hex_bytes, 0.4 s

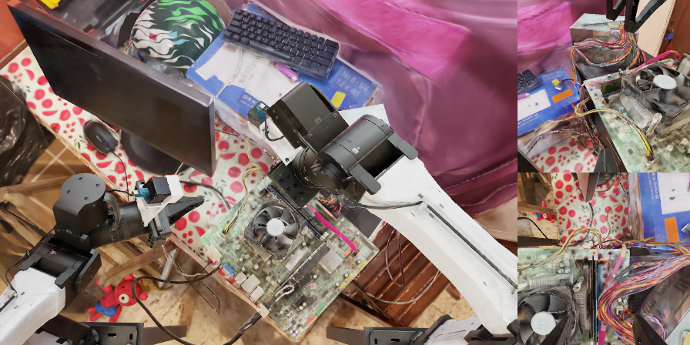R 53 673 219, -22 95 22, 71 0 70, 49. L -105 724 183, 88 32 34, 37 -1 -93, 0. Camera 1207, 0 95 31, 100 0 0

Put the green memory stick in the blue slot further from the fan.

80A7FC7FA800800800795800800800800800800FFF
